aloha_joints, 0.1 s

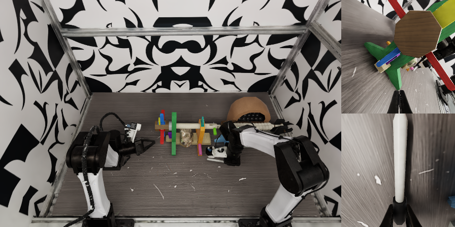R joints 19 101 59 -48 3 -60, 278 -215 20, 2 -5 -100, 98 -19 3, 15. L joints 1 115 33 64 67 -29, 352 149 75, 36 -92 -15, -59 -35 72, 0. Camera -126 59 882, 63 0 -78, 0 -100 0
[0.019, 2.013, 0.574, 1.121, 1.163, -0.504, 0.00, 0.334, 1.765, 1.023, -0.829, 0.052, -1.039, 0.17]

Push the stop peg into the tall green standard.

[0.019, 2.013, 0.574, 1.121, 1.163, -0.504, 0.00, 0.337, 1.781, 1.004, -0.822, 0.058, -1.036, 0.00]
